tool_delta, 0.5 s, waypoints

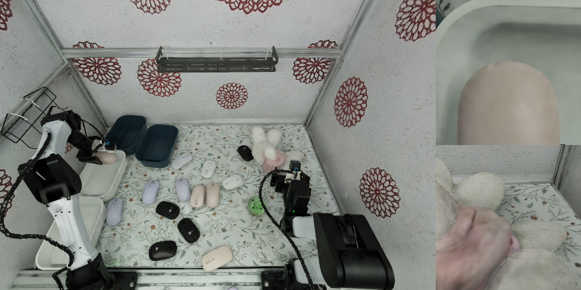R 281 673 422, 18 24 95, 98 -7 -17, 91. L -521 707 521, 19 98 12, 0 12 -99, 58. Camera 796, 0 77 64, 100 0 0

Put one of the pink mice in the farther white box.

R500500500 L497496549500500500486
